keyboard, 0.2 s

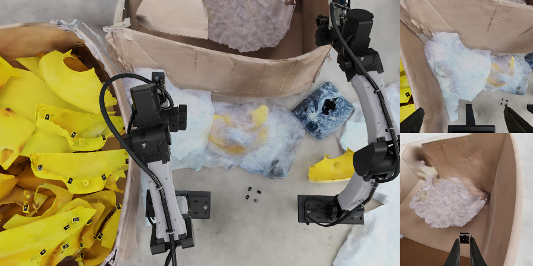R 369 956 512, -19 58 79, 98 3 22, 11. L -103 886 213, 3 88 48, 100 -1 -3, 92. Camera 1504, 0 99 17, 100 0 0

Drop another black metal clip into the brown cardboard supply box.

R> a4 f1 w4 q1 l1 x4
